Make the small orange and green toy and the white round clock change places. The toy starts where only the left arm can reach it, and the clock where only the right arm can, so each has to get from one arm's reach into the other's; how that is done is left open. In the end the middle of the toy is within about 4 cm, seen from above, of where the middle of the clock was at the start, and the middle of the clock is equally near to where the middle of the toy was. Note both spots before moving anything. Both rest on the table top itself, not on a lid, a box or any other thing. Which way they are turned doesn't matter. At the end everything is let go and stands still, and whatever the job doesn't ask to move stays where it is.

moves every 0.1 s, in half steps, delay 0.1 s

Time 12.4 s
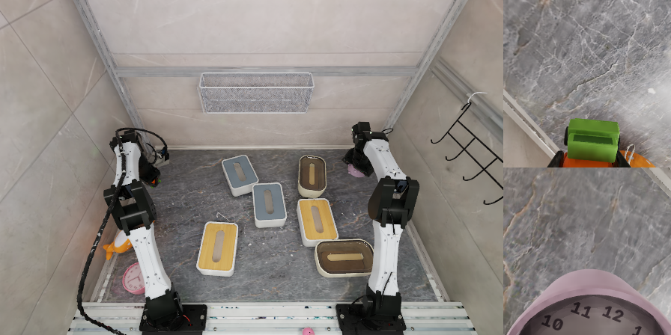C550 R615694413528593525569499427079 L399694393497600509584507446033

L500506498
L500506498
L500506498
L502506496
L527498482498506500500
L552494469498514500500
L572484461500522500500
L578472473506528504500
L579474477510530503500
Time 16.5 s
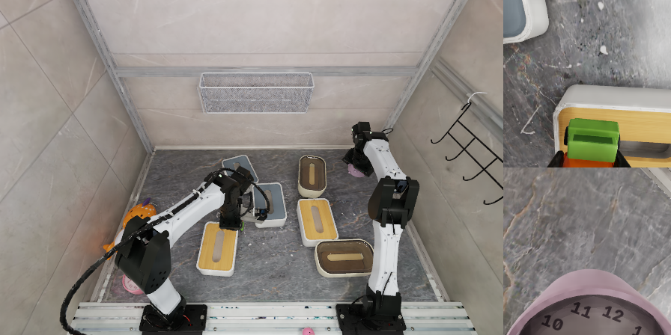C550 R615694413528593525569499427079 L487687343507600506497506400033

L556520474500516504500
L549538481500514504500
L551554485500516504500
L559568480500520504500
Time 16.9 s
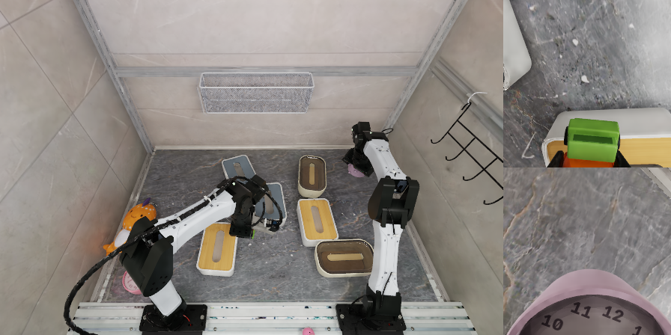C550 R615694413528593525569499427079 L496688337508599506485507401033

L553588481500522506500
L539600489500522504500
L528604498502522504500
L524598502502518502500
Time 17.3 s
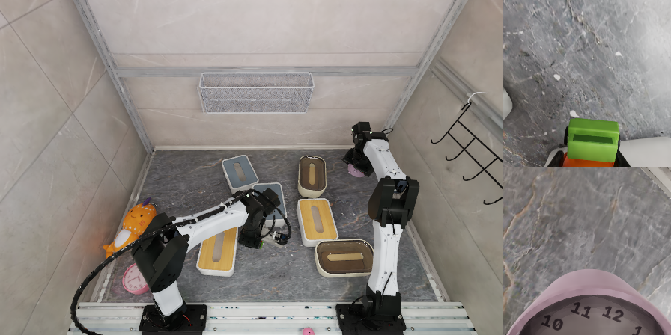C550 R615694413528593525569499427079 L503697332508600504476506403033

L524592504504516500500
R482496477500496500500 L518574507504510500500
R463488456500492500500 L514560507504506500500
R461484454500490500500 L510542505
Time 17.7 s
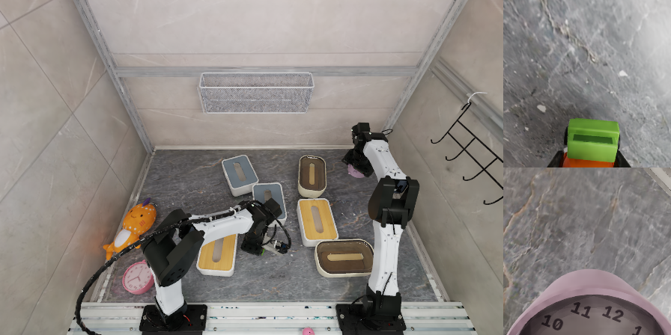C550 R614697411528593523569498428079 L505710332507600504468506405033

R451454459508486499500 L506532504
R450440463516484499500 L502528502
R444446444512480499500 L500526500
R455456457510482499500 L498526498498502506500
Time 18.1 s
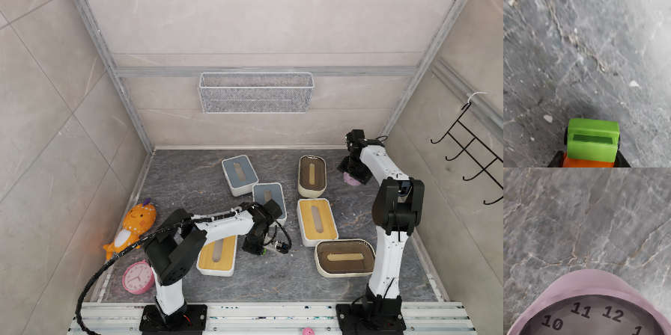C550 R607696402527594523573496431079 L506711333510599506468508406033

R453462459508482499500 L498526496496502506529
R451472455508480499500 L496522496498502506529
R442478436504478500500 L496514498500502504518
R451474451504480502500 L498506500
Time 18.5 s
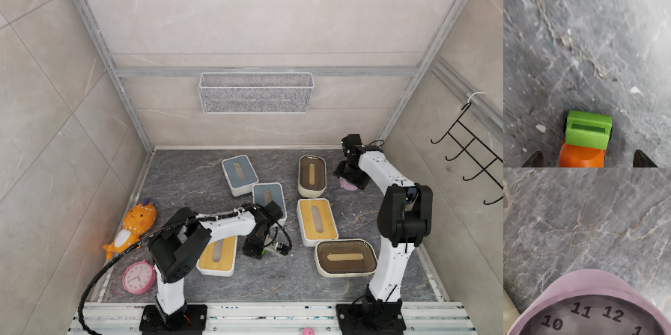C550 R600693394525593527578497437079 L506714332508600504467507406061

R451470455506480502500
R451476451508480501500
R441484432504478502500
R450482447504480502500
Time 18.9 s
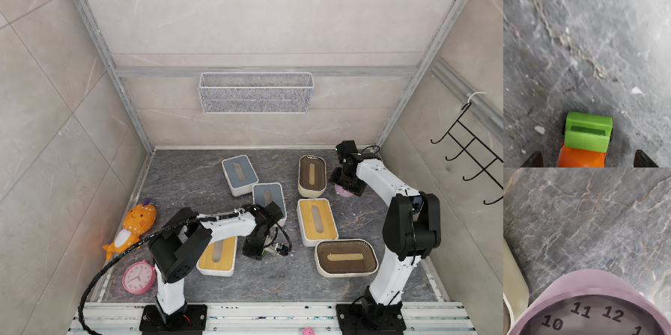C550 R592691385523593529583497444079 L506714333507600505467507406062

R451482451504480502500 L500480500
R450486447504480502500 L500460500
R443492430502478502500 L500442500
R452490443502482502500 L502442502
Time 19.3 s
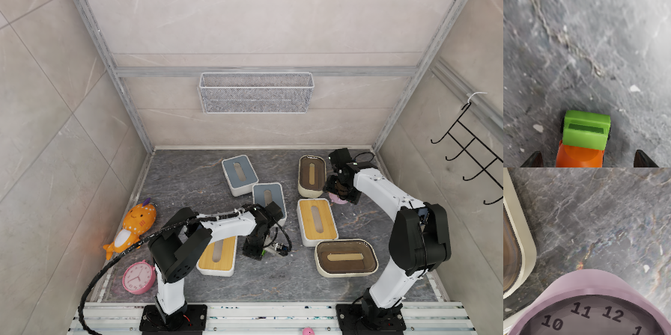C550 R584690377520593532588498452079 L506714332506600504467506406062

R454488447504484502500 L494422502502492496500
R454490443502484502500 L484406503502486496500
R445496427502482502500 L480388505502480496500
R458492443502486502500 L482406505502482496500
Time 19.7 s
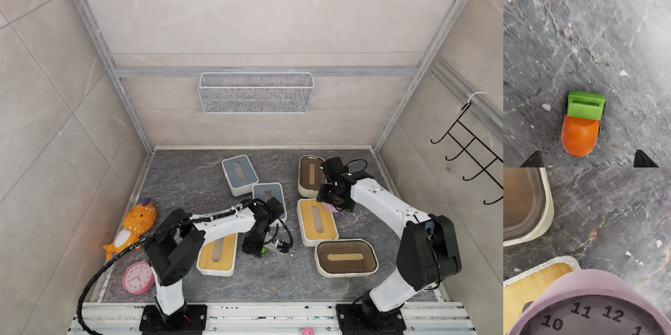C550 R576690368516593534592498462079 L505706332506600504468506405062

R462492442502488502500 L460420505500478498500
R460494438500488500500 L434434504498474502500
R453500423500484500500 L418430507498470500500
R462498436498488500500 L436438506500474498500
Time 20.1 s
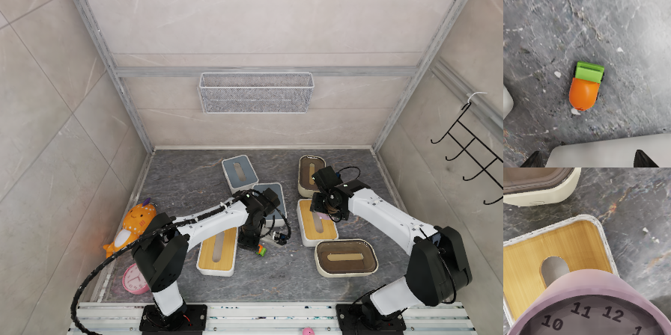C550 R568689360512592537596499471079 L501696333506600505476506403062

R468498436498490500500 L430454503500476498532
R466500434498490498500 L422470499498476500532
R459502421498486498500 L406476502496472500517
R470500434498488498500 L426478499498478500500
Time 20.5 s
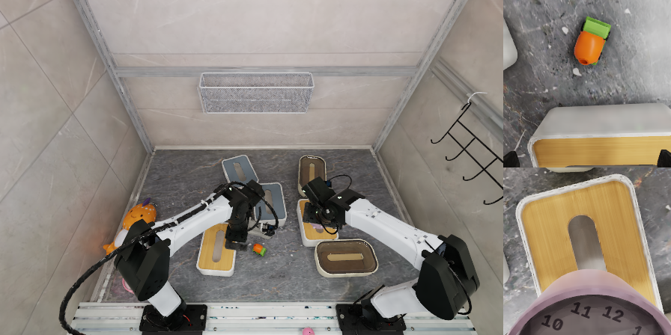C550 R559689351508592538598500480079 L490690335506600506488506401093

R474500436498490498500 L428478499498480498500
R472502434498490498500 L424482497500482498500
R463504422498488496500 L408484498498478498500
R476502435498492496500 L430484497500484498500
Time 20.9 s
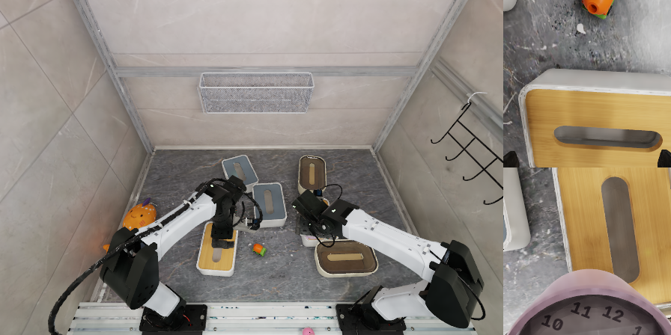C550 R551688341504592539599500489079 L478689337504600506500506400094

R480504439498492496500 L434484496500484496500
R478506435500492496500 L430486497498484496500
R469508424500488496500 L414486498498480496500
R478508439500492496500 L434484496500484496500
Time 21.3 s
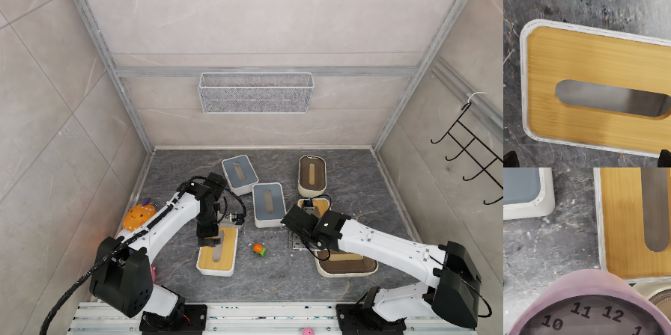C550 R543689332501592539600500498079 L465689338503600506511505401094

R485522447500492496500 L439486492500488496500
R485536449500492496500 L435486492500486496500
R476550439500488494500 L422486495498482496500
R479540455500490496500 L441486494498486496500
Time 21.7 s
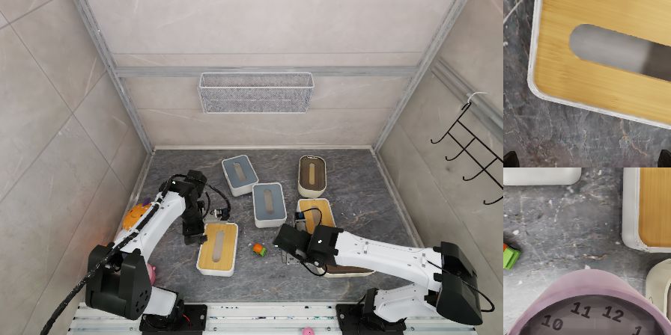C550 R537691323498592539600500506079 L454688339502600506521505402094

R486554471500492496500 L457486491500490494500
R495570482502492498500 L463486492500492494500
R495588480502488498500 L456486495502490494500
R495566484500488498500 L468486494502492496500
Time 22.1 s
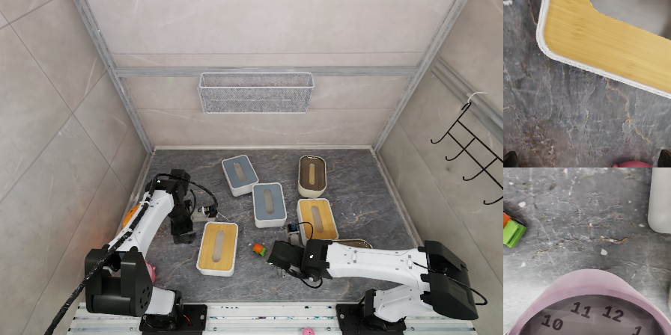C550 R534700317496592538599499511079 L445688340502600505528504404094

R489558491502490502500 L472484494502494496500
R486558493502492504500 L472484496502494494500
R493560490500492500500 L468484496502492494500
R499554492500494496500 L472484498502494496500
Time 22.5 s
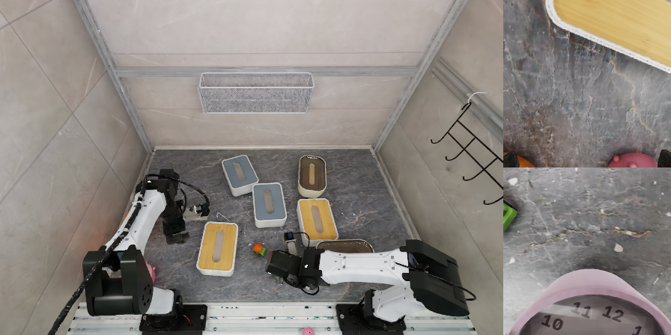C550 R533710316495592538599500515079 L439688340502600505532504405094

R500528496 L488484499
R502516496 L496484500
R508510495500496498516 L500484500
R512510493500496496516 L500484500502498496500
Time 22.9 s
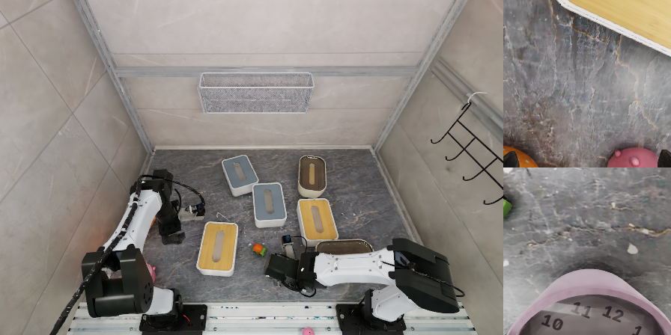C550 R531714316493592539599501515081 L436688339502600505533504406094

R516510493500494494510 L500484500502496496500
R518510493499496492500 L500484500502496496500
R516508493499496492500 L500486500502496496500
R510504495 L502490500
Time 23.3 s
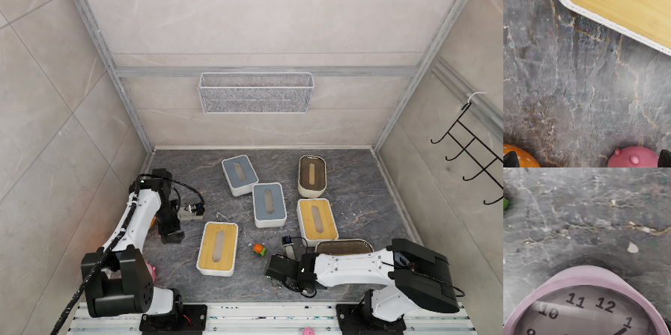C550 R531715316493592539599501516094 L436687340503600505534504406094

R510474497 L502494498
R508442499 L502496500
R498418504500490500500
R487404509498480502500
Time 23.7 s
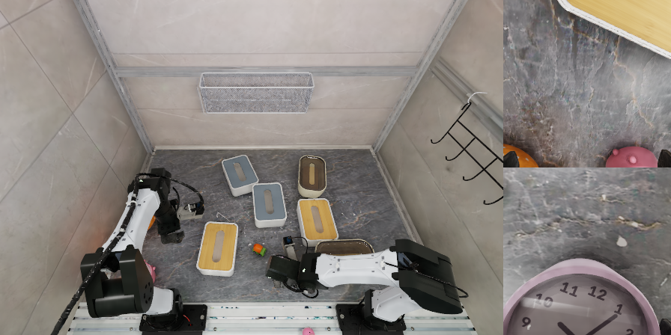C550 R533711315495592538598498518094 L437686339504600504534503406094

R485424513498466500500
R483446513494456496500
R477468518492450495495
R465472518490446499495
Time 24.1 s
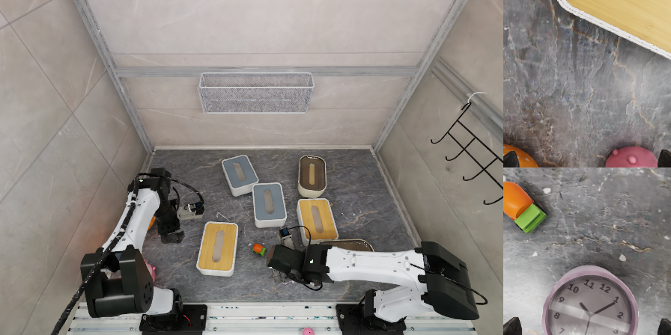C550 R531701317489592538595497532093 L437686339504600505534503406094

R453478521490442501493
R447484523490440503493
R441492524492440503493
R440494526492440505493
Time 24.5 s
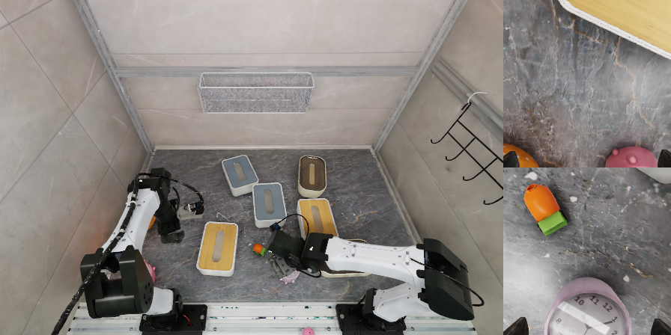C550 R528699321485593532585496552084 L437686340504600505535503406094

R438494526492438507493
R436494528493438509493
R438494526493442509493
R441496522493446510495
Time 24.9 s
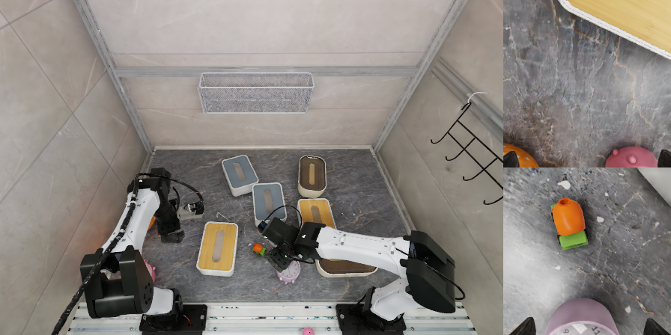C550 R521700326480595523565495576073 L437686340504600505535503406094

R447496517495454510500
R455496515495462510500
R459496513495470510500
R461496515495474510500
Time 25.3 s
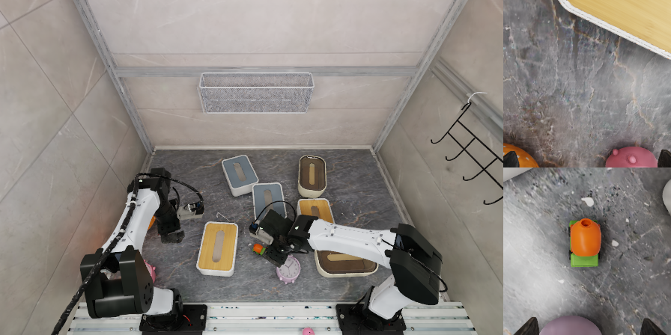C550 R517701328477596517548496588070 L437686340504600505535503406094

R463496514495476510500
R463496514495478510500
R467494512495482512500
R471492510495488512500
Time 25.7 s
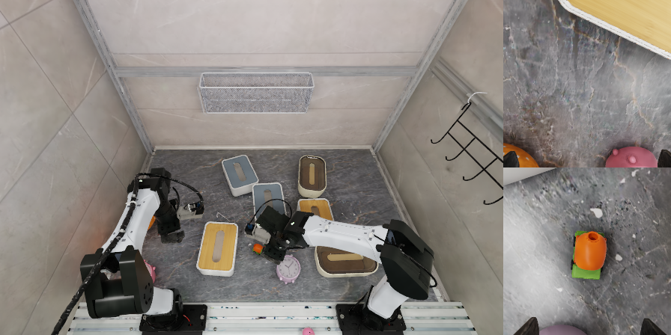C550 R514703330476596514538496593070 L437686340504600505535503406094

R474490508495494512500
R474490506495496512500
R474490506495498512500
R476490506495498512500
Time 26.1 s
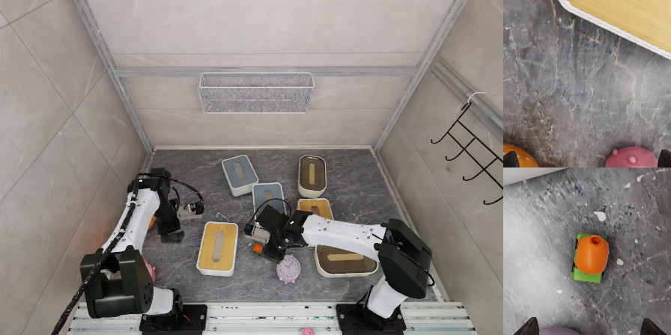C550 R514703330475596512534497594070 L437686340504600505535503406094

R480490505495500510500
R486494503496500506500
R492498501
hold
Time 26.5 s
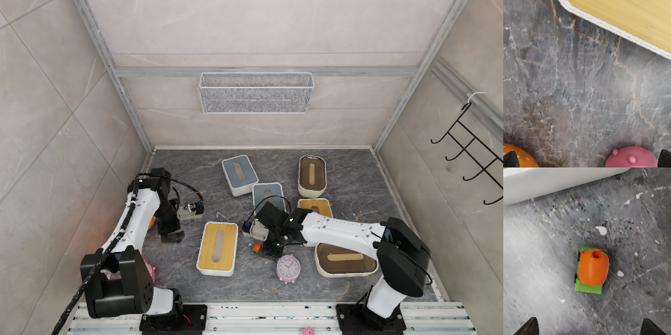C550 R511702331471595511534500594070 L437686340504600505535503406094

hold
hold
hold
R494516504500514500500
R489530509500528500500
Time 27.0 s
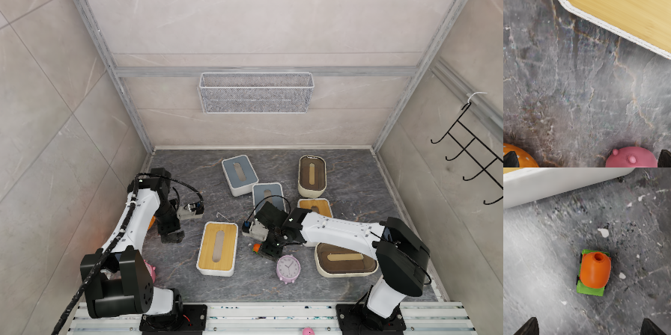C550 R511702331470595510534501594070 L437686340504600505535503406094

R481550513500532498500
R481564515502532498500
R483566511504524498500
R485560509504516500500
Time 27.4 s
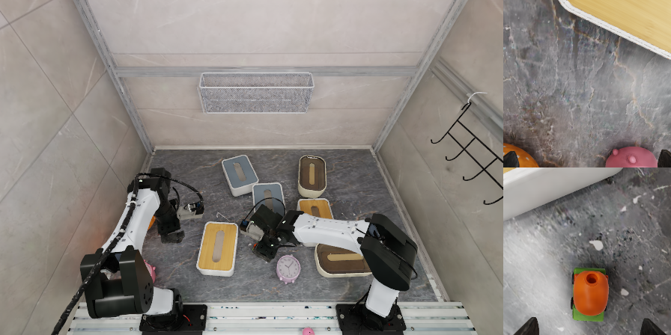C550 R508709333471595512545503589070 L437686340504600505535503406094

R488546507504510500500
R492536507504506500500
R498524502504504498495
R502516498504504498495
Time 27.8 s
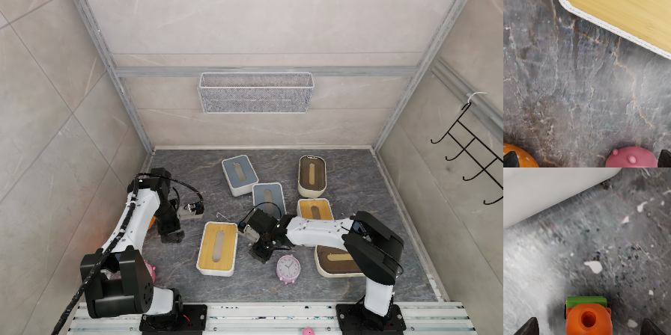C550 R505715335471595513549503587069 L437686340504600505535503406094

R506512496504504496493
R508512495504502496493
R510512493502502494493
R512512493502502494493
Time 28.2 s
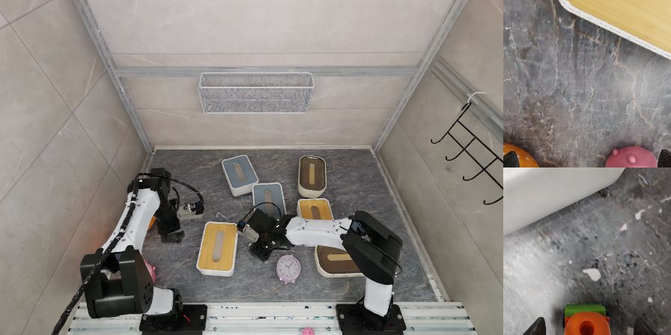C550 R504715335470594514549503587060 L437686340504600505535503406094

R512512493502502494493
R510510493500502496493
R504504498500502498493
R500500502500500500493
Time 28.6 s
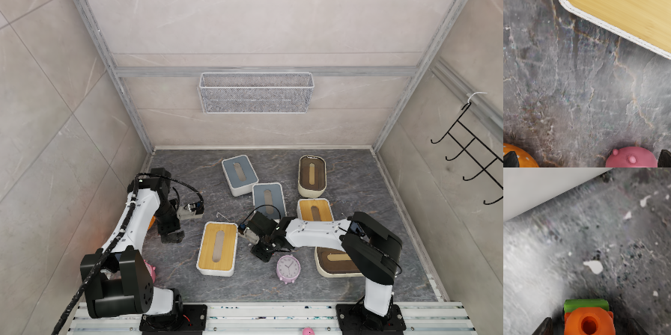C550 R506717334472595515550501587051 L437686340504600505535503406094

R500500500500500500493
R500500500500500500493
R500500500500500500493
R498500500500500500493
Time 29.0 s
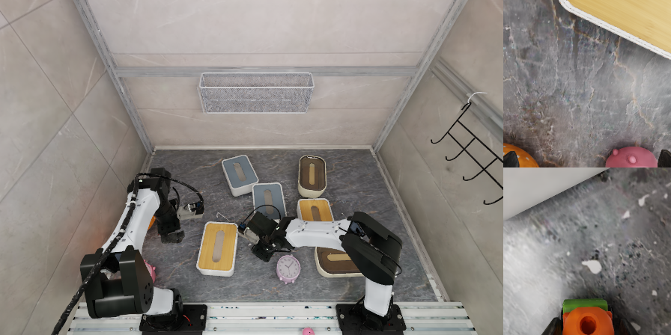C550 R506717334473595515550501586041 L437686340504600505535503406094

R498500500500500500493
R500500500500500500493
R500500500500500500493
R500500500500500500493
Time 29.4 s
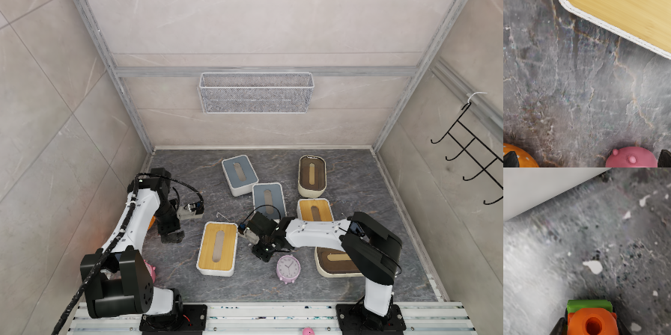C550 R506717334472595515550501586033 L437686340504600505535503406094

R500500500500500500495
R500500500500500500495
R500476500500500500506
R500452500
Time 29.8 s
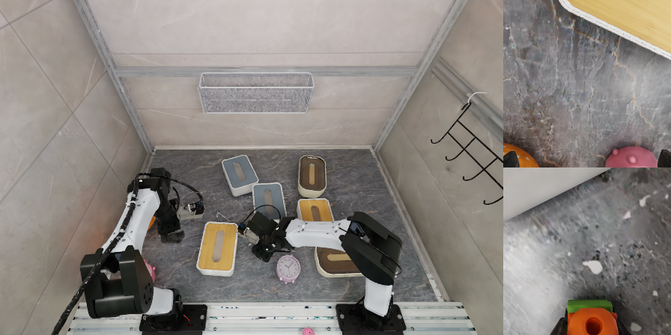C550 R506717334472595515550501586032 L437686340504600505535503406094

R500416500
R496380502
R496366504504500506500
R500374500
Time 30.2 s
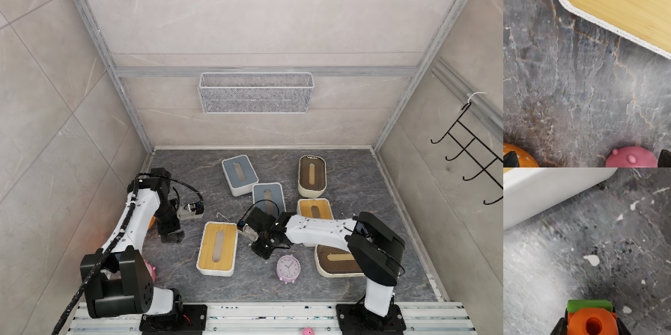C550 R505709335474595514550501586032 L437686340504600505535503406094

R510418493
R513456491
R511474491
R506474496
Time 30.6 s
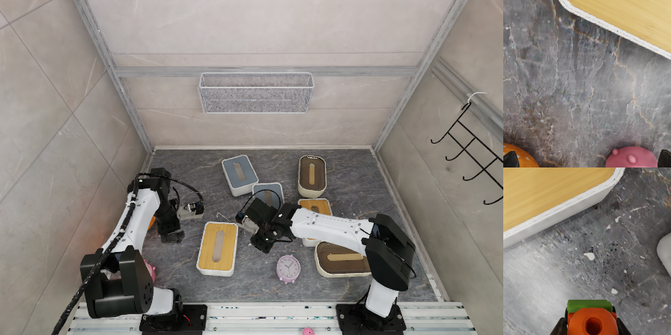C550 R505699335473595515550501586032 L437686340504600505535503406094

R500472498
R498472500
R496470502
R494474502502500506500
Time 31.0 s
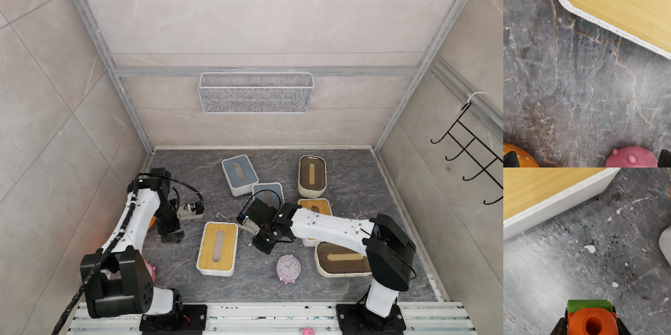C550 R506699334475596514550501586032 L437686340504600505535503406094

R494482502
R498496500
R502504498
R502504498
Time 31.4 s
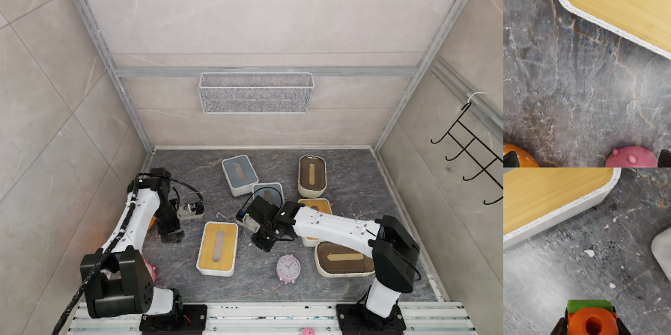C550 R505695335472595516550500586032 L437686340504600505535503406094

R502504498
R500504498
R500504500
R500504500
R500504500
R500504500
R502504500
R523496519500504498500
R547488537500508498500
R544488533500506498500
R555482541500508500500
R559480538500508500500
R571480543500510500500
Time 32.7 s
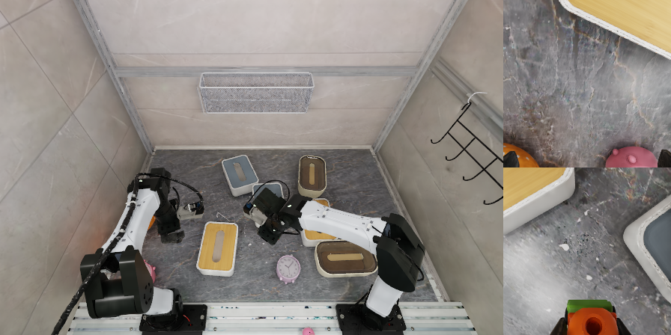C550 R512693341474595518556500583032 L437686340504600505535503406094

R558486534498508498500
R558492532498506498500
R558494534498506498500
R569490544498508500500
